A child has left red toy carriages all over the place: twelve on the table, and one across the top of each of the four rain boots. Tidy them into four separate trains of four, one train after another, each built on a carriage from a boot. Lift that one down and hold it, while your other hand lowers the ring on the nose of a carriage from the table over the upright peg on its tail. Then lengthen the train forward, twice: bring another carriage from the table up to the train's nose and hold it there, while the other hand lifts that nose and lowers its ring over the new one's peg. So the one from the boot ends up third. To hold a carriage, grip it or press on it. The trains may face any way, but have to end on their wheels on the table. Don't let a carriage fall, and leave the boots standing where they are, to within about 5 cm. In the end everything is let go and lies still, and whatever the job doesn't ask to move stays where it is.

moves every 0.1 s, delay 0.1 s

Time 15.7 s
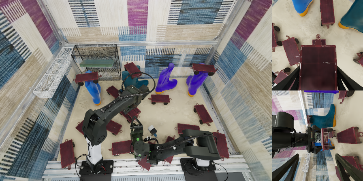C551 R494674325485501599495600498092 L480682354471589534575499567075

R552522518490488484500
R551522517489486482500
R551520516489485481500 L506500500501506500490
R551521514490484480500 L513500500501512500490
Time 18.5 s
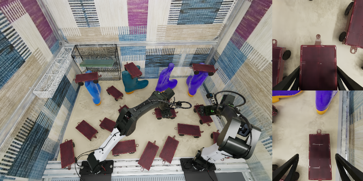C551 R621704360489581557599503515092 L554711356540592500508496400075

R505495506 L525508499503504488490
R505495506 L521504497502504490490
R505496506 L514503494500503493490
R503496505 L510502493499503496490
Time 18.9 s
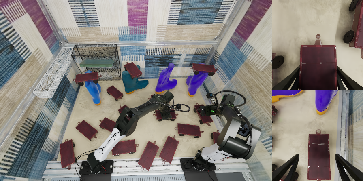C551 R622704360489581557599503515092 L558716356545589500505498400075

R502497504 L508502492499502497490
R501498502 L507502492499502498490
L507502492499502498490
L506502492499502498490
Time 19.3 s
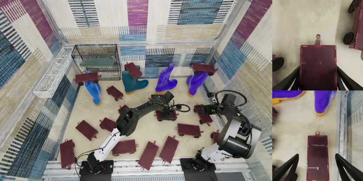C551 R623703361489580559599502515092 L558716356546589500505498400075

L505502493
L502502493
L500502493
L499502494
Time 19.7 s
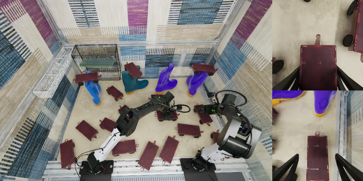C551 R623703361489580559599502515092 L560716356548588501504499400075

L499502495
L499501496
L499501497
L499501497
R500505500 L498501497
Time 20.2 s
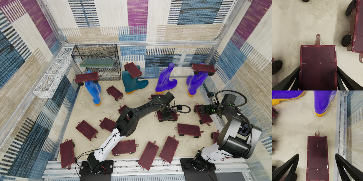C551 R623703361489580559599502515092 L560716355548588500503498400075

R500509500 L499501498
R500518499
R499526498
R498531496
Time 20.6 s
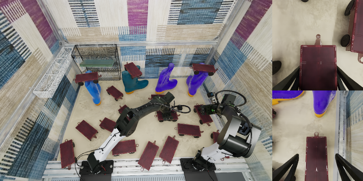C551 R623705362489579560599502516092 L560716355548588499503498400075

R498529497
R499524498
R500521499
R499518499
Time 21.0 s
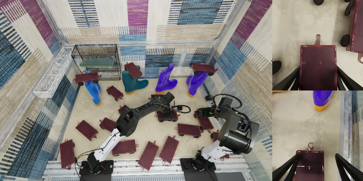C551 R623712362489580559599503516092 L560716355548588499503498400075

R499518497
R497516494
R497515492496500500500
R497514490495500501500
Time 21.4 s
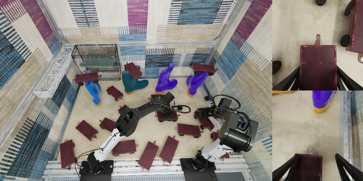C551 R624714364489578562599501516092 L560716355548588499503498400075

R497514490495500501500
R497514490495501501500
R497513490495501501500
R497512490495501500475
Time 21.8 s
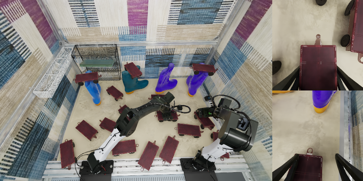C551 R624715364488578562599501517092 L560716355548588499503498400075

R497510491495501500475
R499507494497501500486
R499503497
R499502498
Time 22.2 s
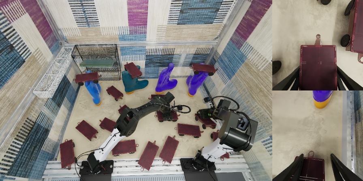C551 R623717361489580560599502516068 L560716355548588499503498400075

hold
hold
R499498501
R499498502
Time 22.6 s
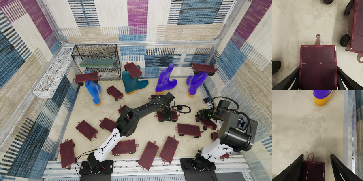C551 R623718361489580558599502515067 L560716355548588499503497400075

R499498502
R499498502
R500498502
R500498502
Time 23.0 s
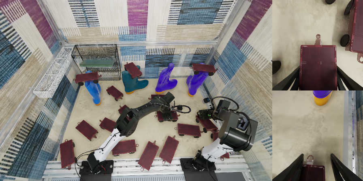C551 R623718360489581558599502515067 L560716355548588499503497400075

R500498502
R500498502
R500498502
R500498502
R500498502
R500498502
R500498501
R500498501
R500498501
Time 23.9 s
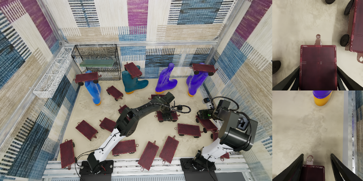C551 R623718361489580558599502515067 L560716354548588499503497400075

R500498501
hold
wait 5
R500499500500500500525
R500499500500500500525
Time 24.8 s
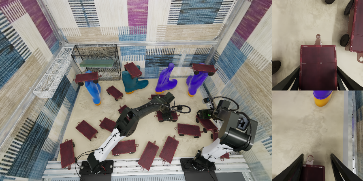C551 R623718361489580559599502516073 L560716354548588499503497400075

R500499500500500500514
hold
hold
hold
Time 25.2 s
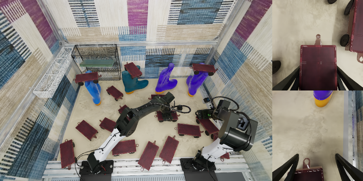C551 R623718361488580559599503516092 L560716354548588499503497400075

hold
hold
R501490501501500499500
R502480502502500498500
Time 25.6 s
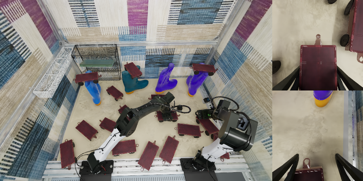C551 R623718361488580559599503516092 L560716354548588499503497400075

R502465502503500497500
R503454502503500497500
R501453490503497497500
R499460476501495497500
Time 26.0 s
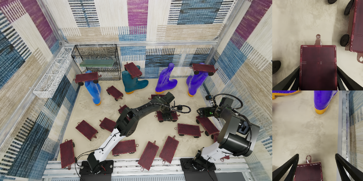C551 R623710361490578561599501516092 L560716354548588499503497400075

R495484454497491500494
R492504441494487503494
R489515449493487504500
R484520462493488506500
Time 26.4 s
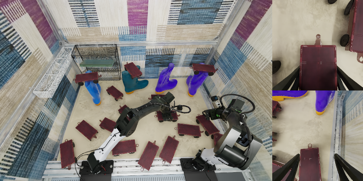C551 R625699350490578562598497520087 L560716354548588499503497400075

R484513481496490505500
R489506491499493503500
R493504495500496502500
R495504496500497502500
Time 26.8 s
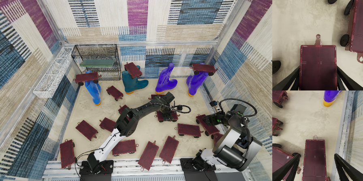C551 R622702344483581557596500528087 L560716354548588499503497400075

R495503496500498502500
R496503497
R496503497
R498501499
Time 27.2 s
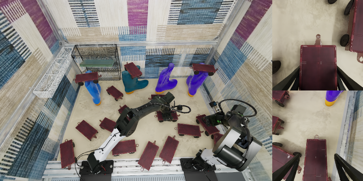C551 R621703343481580556595501530087 L560716354548588499503497400075

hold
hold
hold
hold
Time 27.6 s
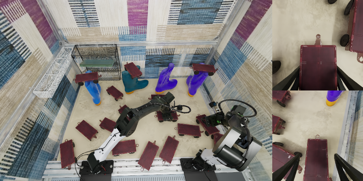C551 R621703343480580557595502530087 L560716354548588499503497400075

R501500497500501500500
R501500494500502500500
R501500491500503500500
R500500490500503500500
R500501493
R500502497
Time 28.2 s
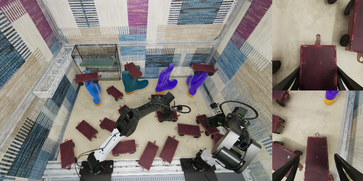C551 R621703340482580557596502527087 L560716354548588499503497400075

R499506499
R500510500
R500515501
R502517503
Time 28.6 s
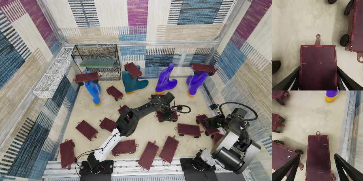C551 R620705339482580557596503527087 L560716354548588499503497400075

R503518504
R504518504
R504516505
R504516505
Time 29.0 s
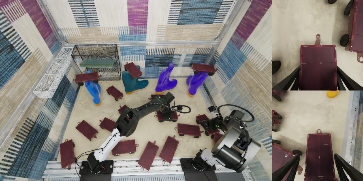C551 R620710338481580556596504527087 L560716354548588499503497400075

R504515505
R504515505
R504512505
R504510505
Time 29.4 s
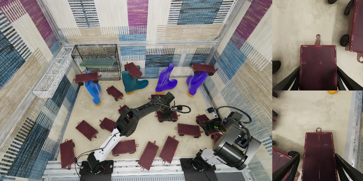C551 R620714338482580557596503527087 L560716354548588499503497400075

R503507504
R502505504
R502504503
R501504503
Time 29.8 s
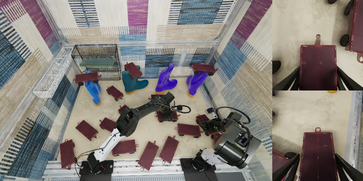C551 R621715339482580557596502527087 L560716354548588499503497400075

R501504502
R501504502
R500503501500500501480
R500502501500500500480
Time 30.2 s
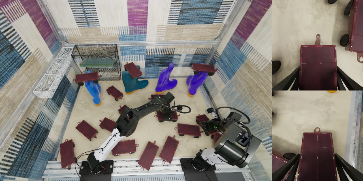C551 R621716339482580557596502527082 L560716354548588499503497400075

R499501501500500500490
R500501500500500500493
R500501500500501500493
R500501500500501500493
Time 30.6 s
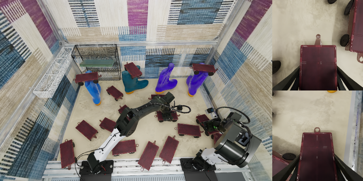C551 R621716339482580558596502527074 L560716354548588499503497400075

hold
hold
hold
hold
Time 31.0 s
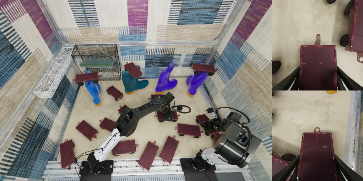C551 R621716340483579558596502526074 L560716354548588499503497400075

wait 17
R500495499
R501490500500500499490
R501477500
R502464503
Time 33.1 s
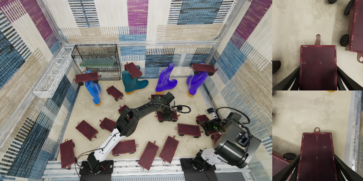C551 R621716338483581557597502525074 L560716354548588499503497400075

R501452507503496499490
R500445511504492499490
R491453516505479501490
R481465518505466502490
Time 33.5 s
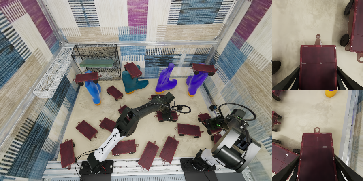C551 R621706338482582554596503527074 L560716354548588499503497400075

R471478522505453504490
R464486524506445506490
R462486525507441507490
R462485525509440508490
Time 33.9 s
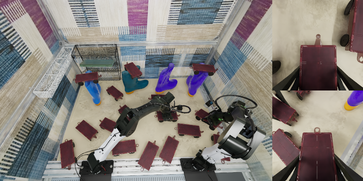C551 R616702345459583539577508563074 L560716354548588499503497400075

R462487522509443509490
R462490517508446510490
R463502510508459509490
R466512506508470508490
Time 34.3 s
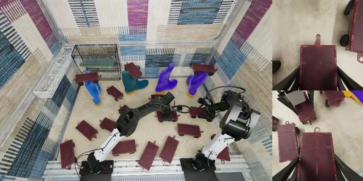C551 R606703353440579513531508595074 L560716354548588499503497400075

R471518502507482506490
R477522503506489506490
R484519507506495505490
R489514510506498504490
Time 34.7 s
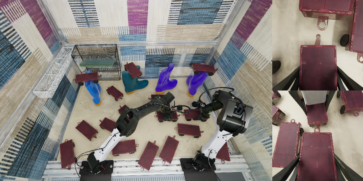C551 R598709352436577501510507599074 L560716354548588499503497400075

R492505512506499504490
R494500512506500504490
R494498511505500505490
R494498511505500505490
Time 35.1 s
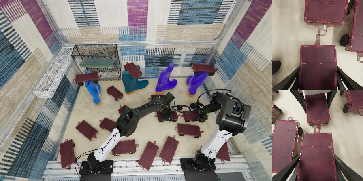C551 R597712352437577501509506599074 L560716354548588499503497400075

R494498511505500505490
R494498511505500505490
R494498510504500505490
R495498510504501504490
R496497508503501503490
R497497507503500502490 L501501498
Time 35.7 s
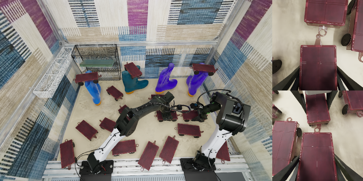C551 R596712352435576502508504600074 L560716355548588499503497400075

R497497507503500502490 L501500497
R498497506503501502490 L501501497
R498497506 L502500496
R499497504 L502500495
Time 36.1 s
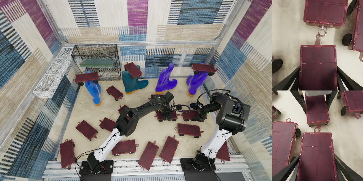C551 R595712354434575505508501600074 L559716356548588500504498400075

R503499497 L502500496
R505500493496500498490 L502500496
R504501492496500498490 L502500496
R503501492496500498490 L501500497
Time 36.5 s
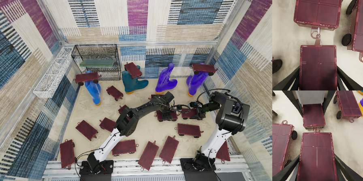C551 R594711356432573507508498600074 L560716355548588500504498400075

R503502492496500498490
R503502493496500498490
R502501495497500498490
R502501497
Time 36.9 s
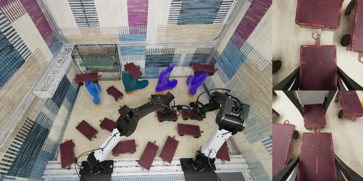C551 R594711355433574505508501600074 L560716355548588499503498400075

hold
hold
hold
hold
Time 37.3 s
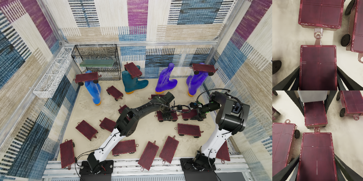C551 R595712354434575504508502600074 L560716355548588499503498400075

R500500500501500501490
R500500500501500502490
R500501500500501505490
R499501500500501507490
R498502500499501508490
R497501501500502508490
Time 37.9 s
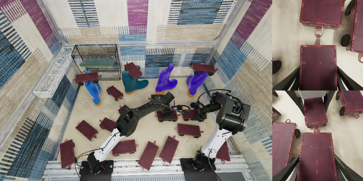C551 R596713353432574504510504599074 L560716355548588499503498400075

R496498503501501507490
R496497503501501505490
R496498503501500504490
R497498503501500504490
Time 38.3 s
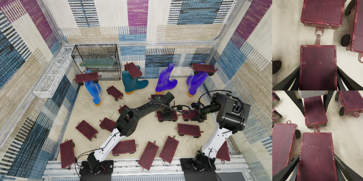C551 R596713353430571504511506599074 L560716355548588499503498400075

R497498503502500504490
R497498503502500503490
R498499502
R499499501
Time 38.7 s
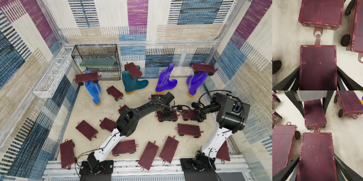C551 R595713354428569505511505599074 L560716355548588499503498400075

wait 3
R501501499
R501502499
R501503499499500499490
R501504498
R500505498498500499490
R500506498
R500507498497500500490
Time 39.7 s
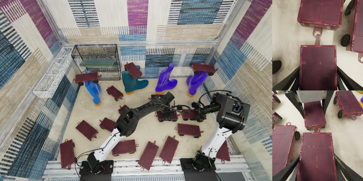C551 R595713354427568505511505599074 L560716355548588499503498400075

R500508497497500500490
R500508497497500500490
R500507498
R500507498497499500490
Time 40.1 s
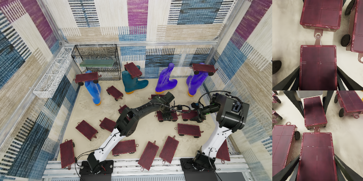C551 R595714354427568504511507599074 L560716355548588499503498400075

R500507497
R500508497497500500490
R500507497497500500490
R500507497
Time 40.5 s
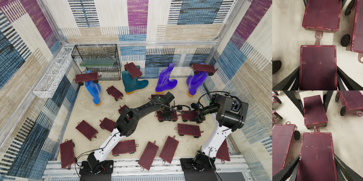C551 R595716353426567502511509599074 L560716355548588499503498400075

R499507497497500500490
R500508497497499500490
R500508496497500500490
R500508496497499500490
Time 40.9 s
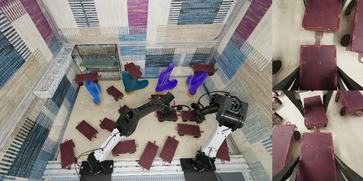C551 R594716353425566502511510599074 L560716355548588499503498400075

R500509496
R500509496
R501509496497499499490
R500500500500500500490
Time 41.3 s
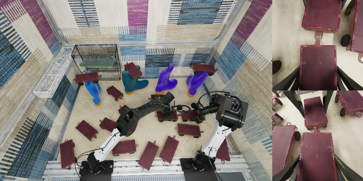C551 R594716353425566502511510599074 L560716355548588499503498400075

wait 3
R500501500
R500502500499501500490
R500505500
R500508500
R500509500
R500511500
R501512499
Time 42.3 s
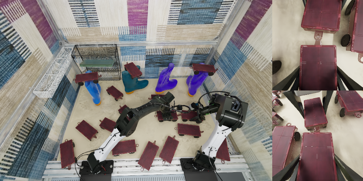C551 R594716354424565502511510599074 L560716355548588499503498400075

R501512499
R501512499
R501512499
R501512499
R501512499
R501512499
R501512499
R501512499
R501512499
R501511499
R501509499500500498490
R501505499501500497490
R501501499502500497490
R500496499504500496490
R500492499505500495490
R500488500505500495490
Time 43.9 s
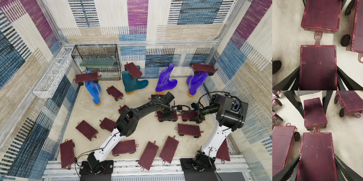C551 R594716353424565503512509599074 L560716355548588499503498400075

R500483500505500495490
R500481500505500495490
R500482500505500495490
R500486499503500496490
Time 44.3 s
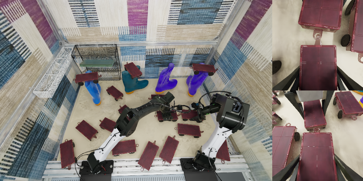C551 R594713354426567506512504599074 L560716355548588499503498400075

R500490497502500497490
R501494497501500497490
R502496496501500497490
R502497496501500497490
R502499497501500497490
